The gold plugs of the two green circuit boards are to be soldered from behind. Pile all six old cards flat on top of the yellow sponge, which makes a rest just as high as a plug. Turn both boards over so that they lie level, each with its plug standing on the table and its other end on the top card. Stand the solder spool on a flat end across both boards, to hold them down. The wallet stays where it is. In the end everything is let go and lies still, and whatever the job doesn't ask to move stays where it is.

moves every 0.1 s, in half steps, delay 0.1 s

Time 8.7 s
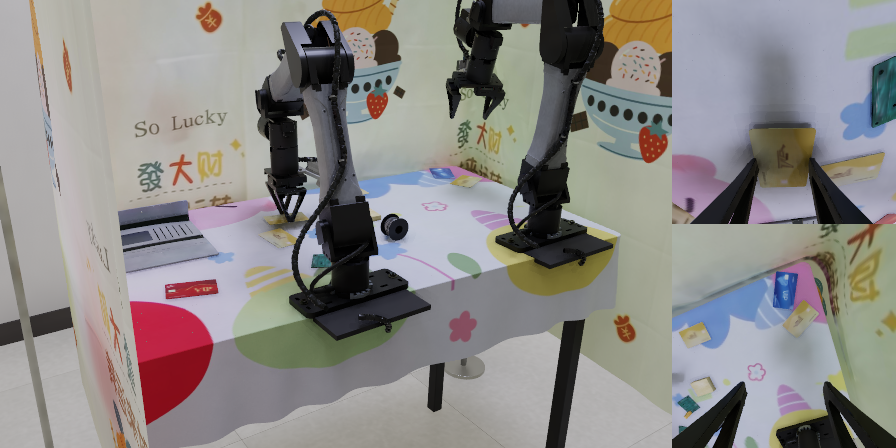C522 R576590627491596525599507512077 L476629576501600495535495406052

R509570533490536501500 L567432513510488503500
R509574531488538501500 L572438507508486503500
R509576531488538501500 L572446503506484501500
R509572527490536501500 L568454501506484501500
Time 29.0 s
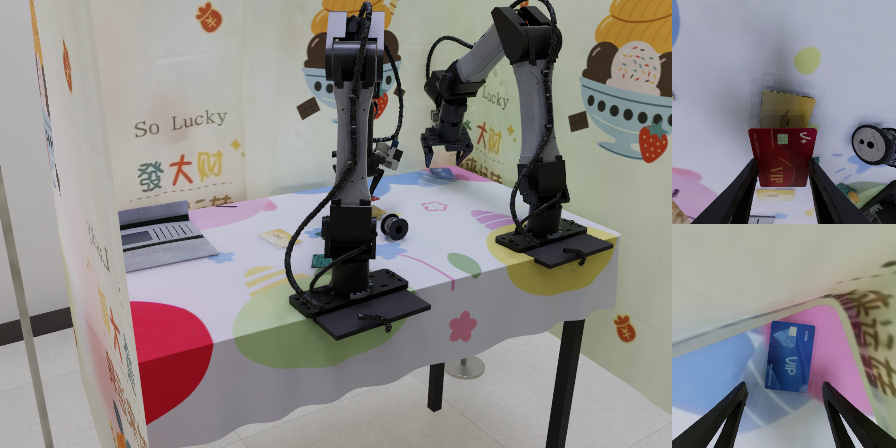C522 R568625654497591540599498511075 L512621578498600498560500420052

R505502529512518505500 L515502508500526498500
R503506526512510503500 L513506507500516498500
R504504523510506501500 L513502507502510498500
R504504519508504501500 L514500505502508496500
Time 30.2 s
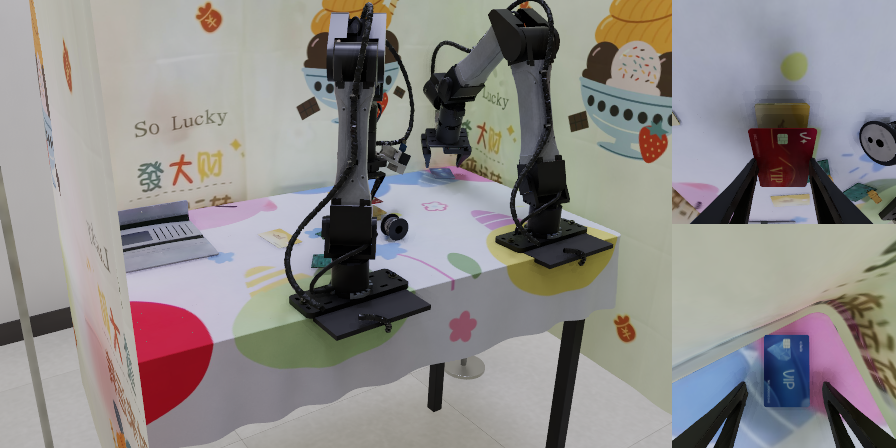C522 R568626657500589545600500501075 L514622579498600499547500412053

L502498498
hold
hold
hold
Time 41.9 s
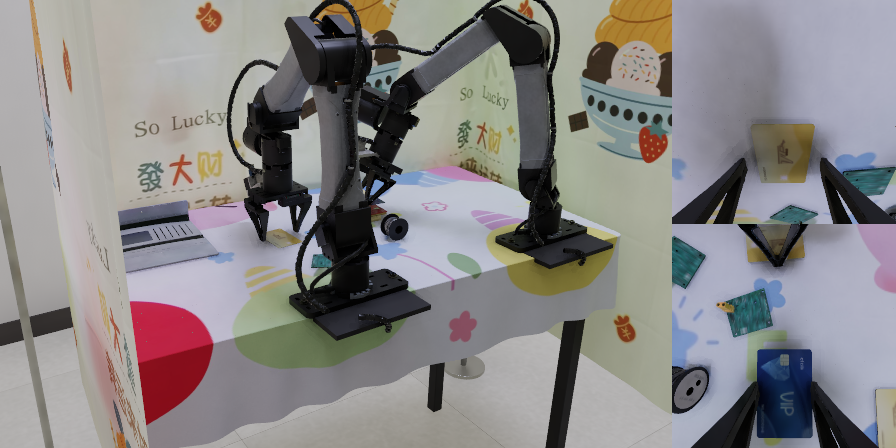C522 R513622579457587477451499587052 L472631553500600500582500558075

R512530501501504490500 L500514496494502497500
R510526501499504492500 L500512496
R510520499499502492500 L500506498
R508512499 L500506498
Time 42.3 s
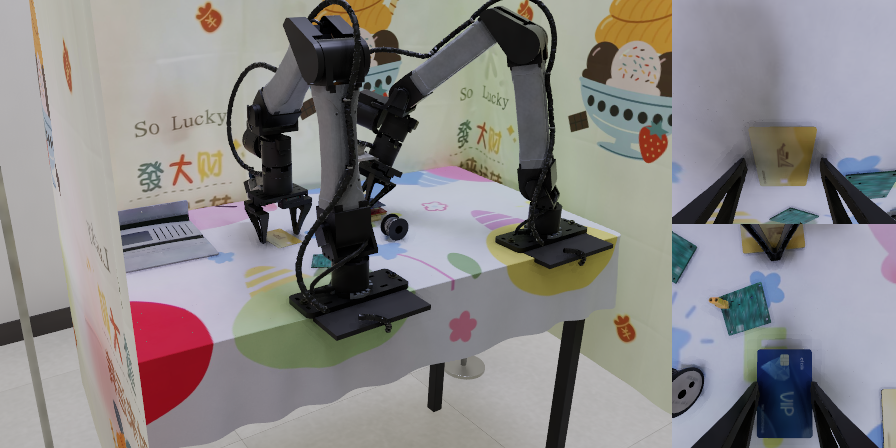C522 R513625579459588477452500588052 L472632553500600499582500558075

R506506499 L500506498
R504502498 L500506498
R504502498 L500506498
R502500498 L500506498
L500506498
L500506498
R502500498500500500524 L500506498498502500472
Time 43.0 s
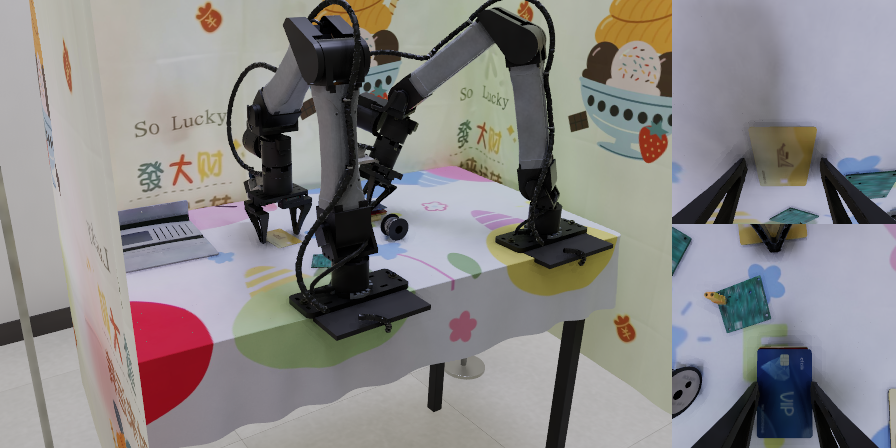C522 R514626579460589478453501588052 L472632553500600499582500558075

R500500498500500500524 L500506498498502500472
R500500498500500500515 L502504498498502500484
L502504498498502500495
L502504500498500500495
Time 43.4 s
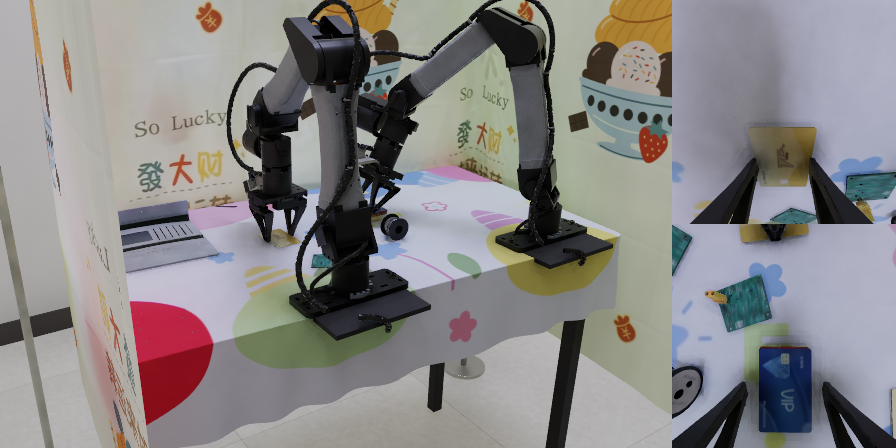C522 R514626579461589477453502588075 L472632553500600499582501558053

L502504498498500500495
R500476500 L502504498498500500505
R500454500 L502504500
R499446508502502500500 L502482498
R494436517506504501500 L502460498
R499434532510506501500 L510452503498518500500
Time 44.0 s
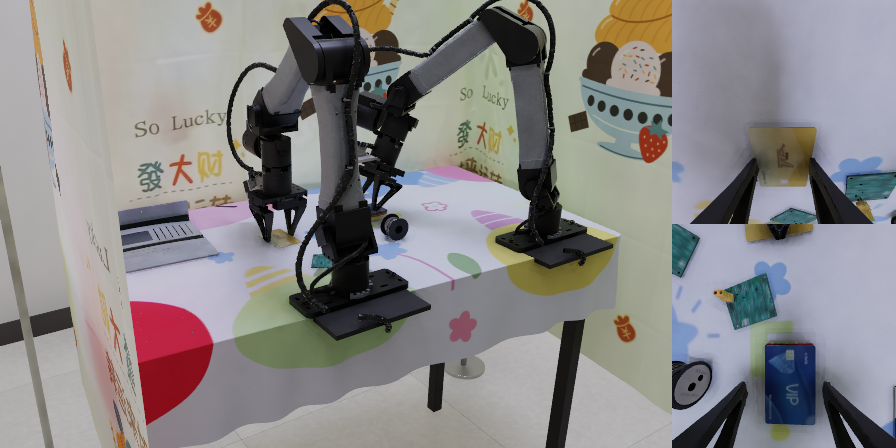C522 R515624578464590476453504588075 L472632553500600498582501558053

R505434545510508497500 L515446512500534500500
R513438554511508495500 L528446523504546500500
R516438560511510495500 L541444530504554502500
R520446560511508495500 L551446535506556503500
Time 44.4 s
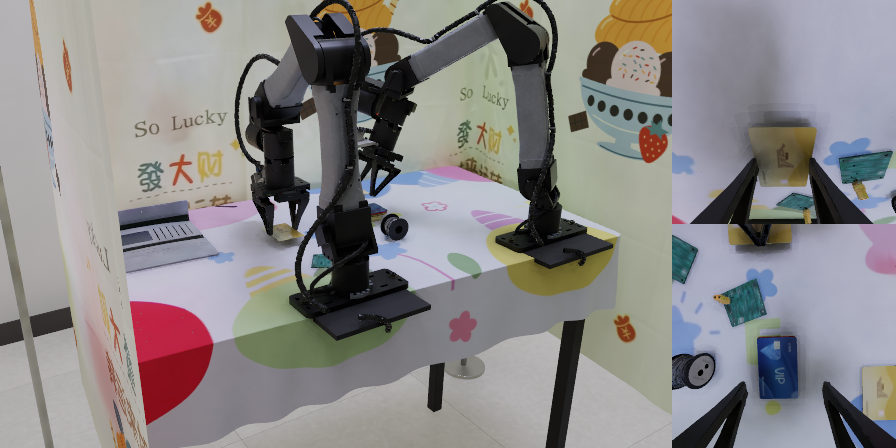C522 R515617584465592481457503590075 L475628554501600495589501546053

R522450559509504493500 L552446538506556503500
R522452559509504493500 L552450538506556503500
R522456561509502491500 L552452538506556501500
R524468559509502489500 L552456538506556501500
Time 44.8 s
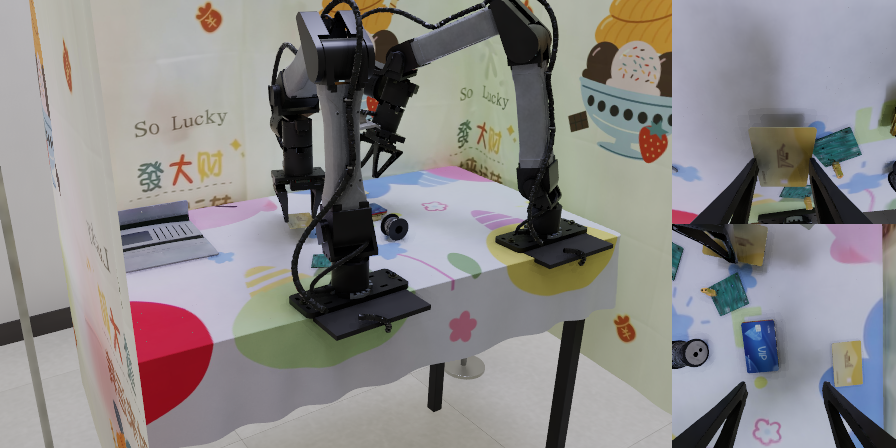C522 R518609593467593486462500592075 L483624560501600496598500518053

R526474559507502487500 L553460536504554500500
R526474559507504487500 L555466536504554500500
R526472559507504489500 L557472536502554500500
R526470559507502489500 L557474536502556500500
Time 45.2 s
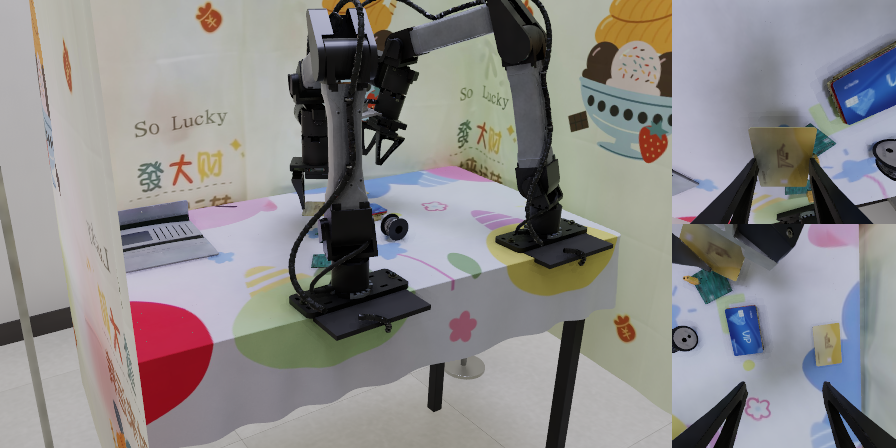C522 R520605602471595490465499594075 L492620565500600498600500491053

R526472559507502489500 L557474536502556500500
R526472561507502489500 L556474538502556500500
R526472559507504489500 L557476536502556500500
R526472557507504487500 L553480534502556500500
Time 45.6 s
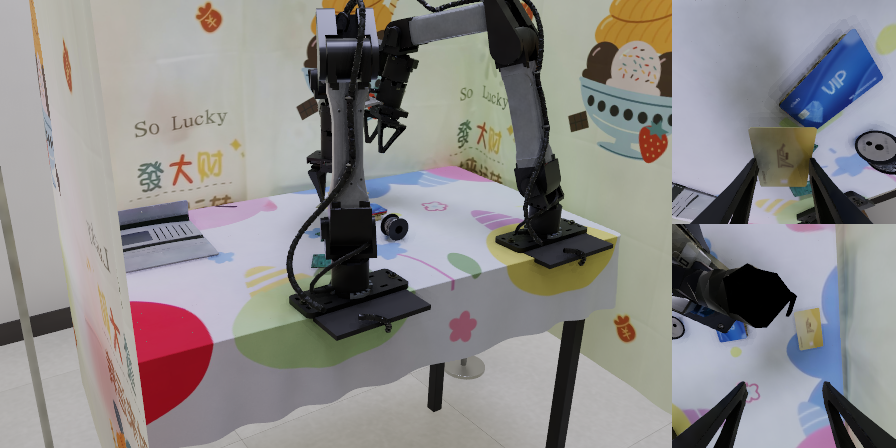C522 R523601611475597494468497595075 L501619571499600497593500463053

R526474555507504487500 L551480531502556500500
R527476551507502487500 L545482529502556500500
R528480545507502487500 L540482526502554500500
R523486531505502490500 L526484517502540500500
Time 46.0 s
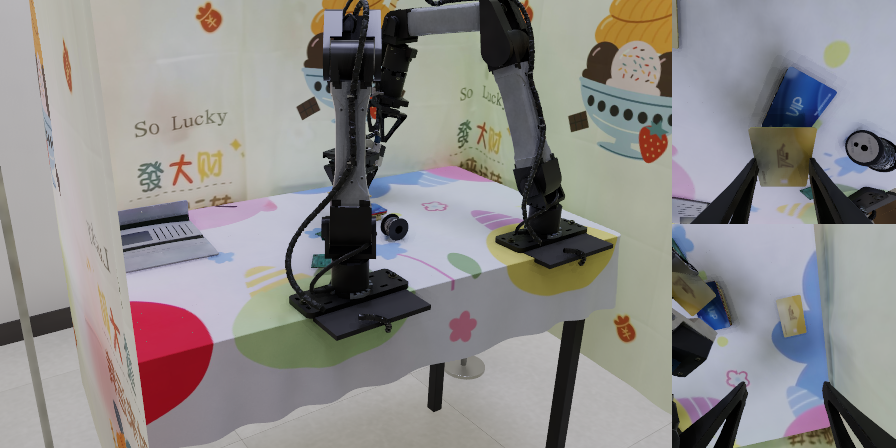C522 R525597619479598499472495596075 L509619576499600497579499439053

R519486526505502490500 L521486514502540500500
R517486526505502490500 L519486512502542500500
R513486528505502492500 L519484514504538500500
R513488526505502490500 L517486512504540498500
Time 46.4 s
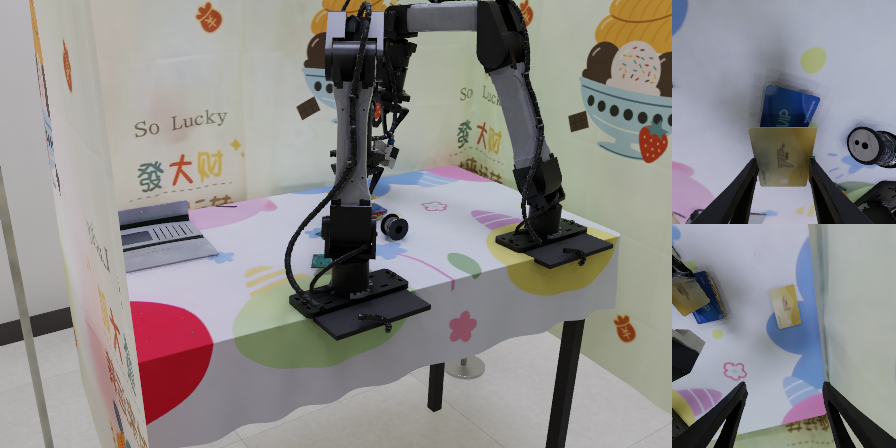C522 R527595623483598501473494596075 L512620578499600497566498425053

R516488524505504490500 L513486511504542498500
R514490522505504492500 L511486511504538498500
R514492518505504492500 L511492511504528498500
R512492517505506492500 L511496511506518499500
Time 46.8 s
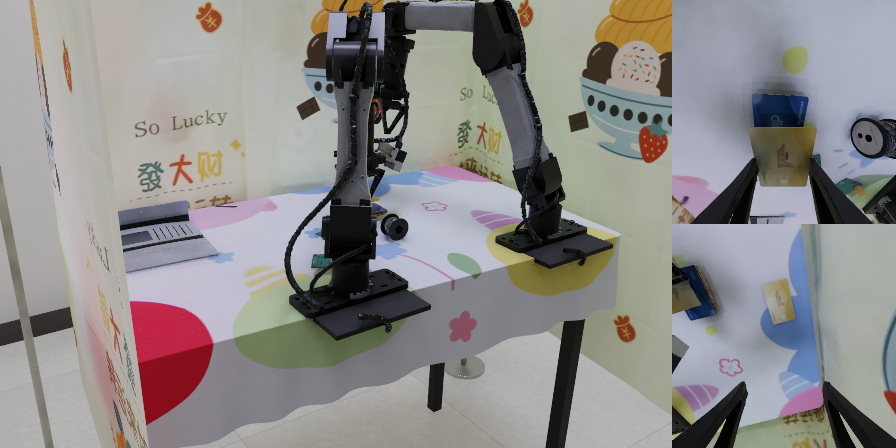C522 R527594625486599504474493596075 L513621578499600496553497415053

R510492517505506492500 L509500513506510499500
R509494515505506494500 L509498509504506500500
R507494511502504496500 L510498505
R505494509 L508496501
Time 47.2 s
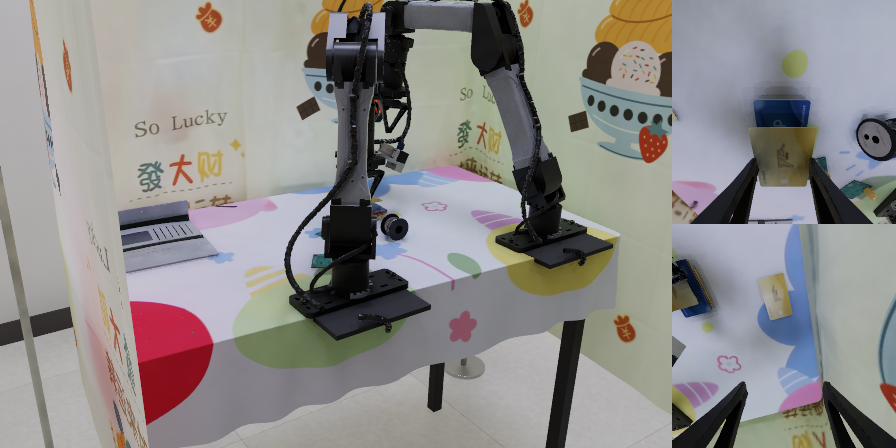C522 R528594626489599505476492597075 L513622579499600498549498413053

R505494509 L508492501
R503496508 L506490503
R503496506 L506490503
R503498506 L504490502
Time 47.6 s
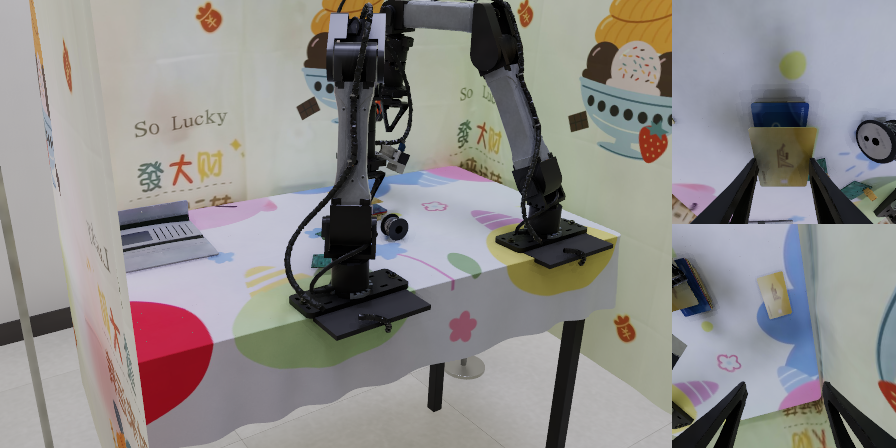C522 R528593627489599506476492597075 L514622579499600497548498412053

R504498504 L502490502
L500490502
L500490502
L500490502
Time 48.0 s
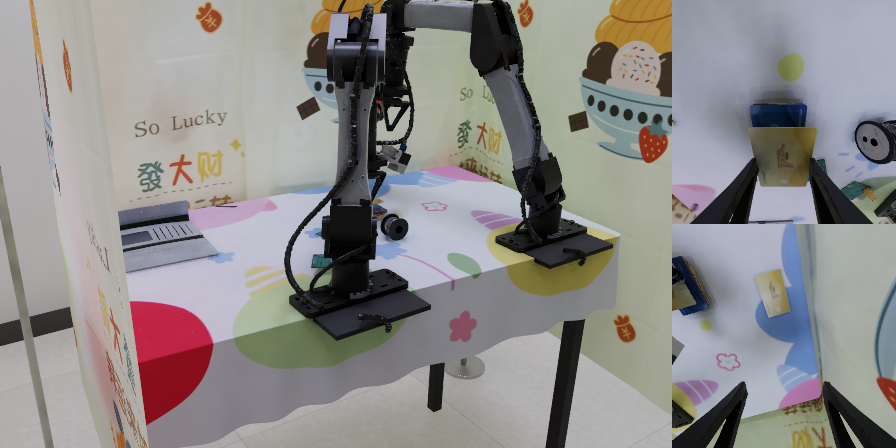C522 R529593627490599506477492597075 L514622579499600497548498412053

L500492502
L500492502
L500492502
L500492502
L500494502
L500494502
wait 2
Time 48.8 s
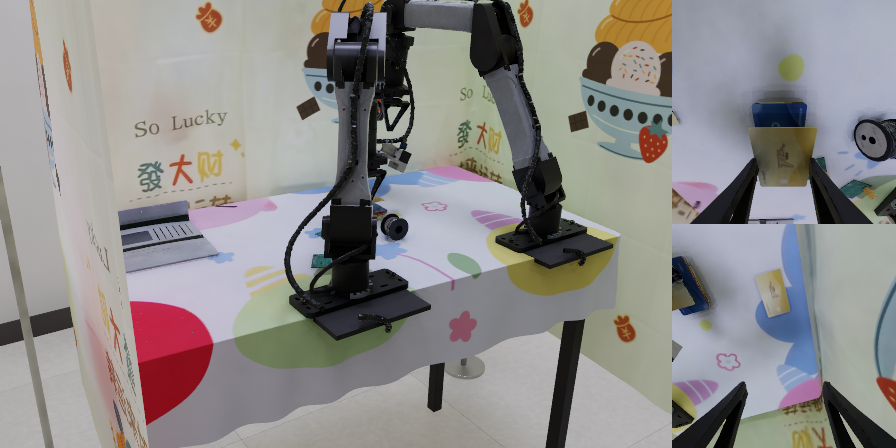C522 R529593627490599506477492597075 L514621579499600498548499412053

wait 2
L504508504
L505516507
L507520509
L509524513
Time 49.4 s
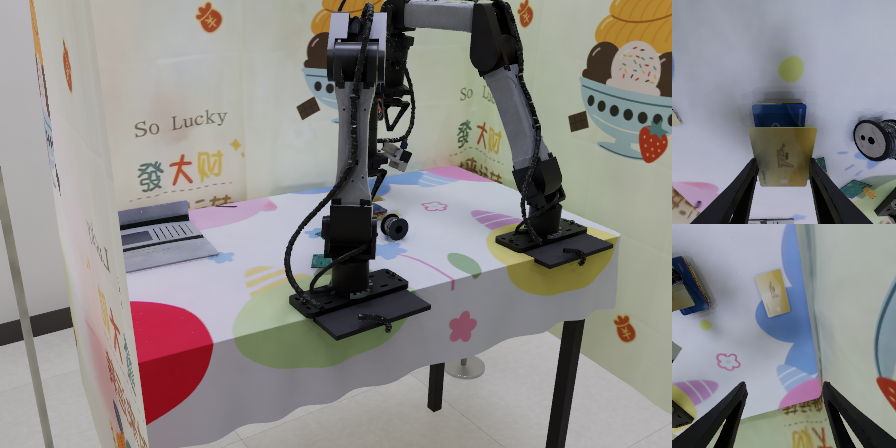C522 R529593627490599506477492597075 L514621579499600498547499412053

L507526511
L503530508
L501536506
L500542504
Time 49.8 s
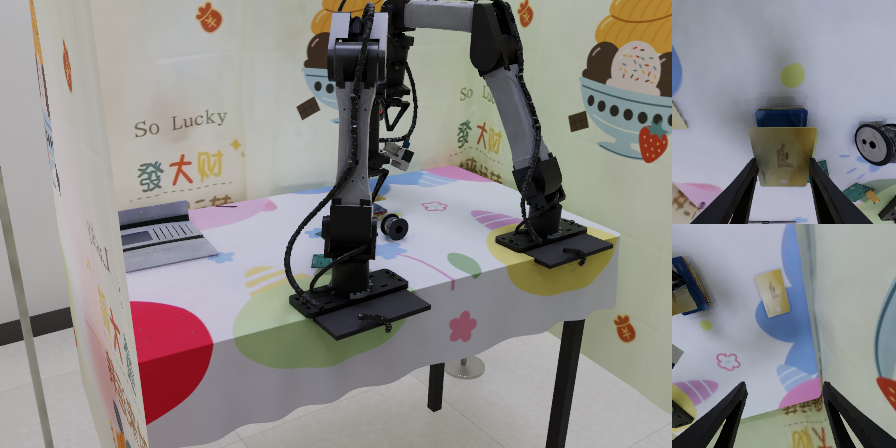C522 R529593627490599506477492597075 L515621581499600500546501411053

L500540502
L498538498494500501500
L499536494492500501500
L499536492492498501500
